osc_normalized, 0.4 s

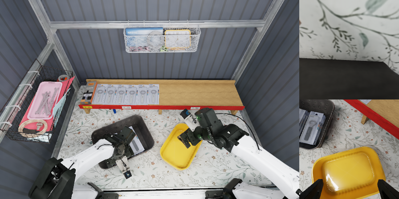R 255 -121 193, 47 39 -79, 63 -77 0, 87. L 194 208 46, 15 10 -98, -48 88 2, 87. Camera -107 54 902, 62 -1 -78, -2 -100 -1

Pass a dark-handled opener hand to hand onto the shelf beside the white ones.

[0.000, 0.000, 0.000, 0.000, 0.000, 0.000, -0.87, 0.003, 0.003, -0.018, -0.006, -0.005, -0.001, -0.89]
